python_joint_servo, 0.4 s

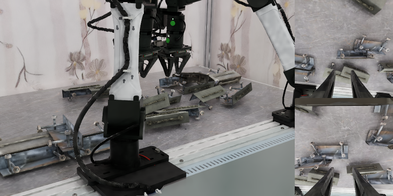R joints 36 120 104 -71 1 29, 344 -74 109, 5 0 -100, 10 -100 0, 45. L joints -41 99 80 -63 -5 -50, 281 101 136, 19 -1 -98, 20 -98 5, 35. Camera -628 649 401, 80 -51 -30, -54 -84 0
right.servo_j([0.633, 2.090, 1.811, -1.240, 0.016, 0.505])
right.gripper.move(0.045)
left.servo_j([-0.708, 1.726, 1.402, -1.097, -0.093, -0.877])
left.gripper.move(0.035)

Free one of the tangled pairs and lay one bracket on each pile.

right.servo_j([0.634, 2.094, 1.800, -1.236, 0.008, 0.505])
right.gripper.move(0.046)
left.servo_j([-0.717, 1.730, 1.393, -1.092, -0.138, -0.896])
left.gripper.move(0.036)
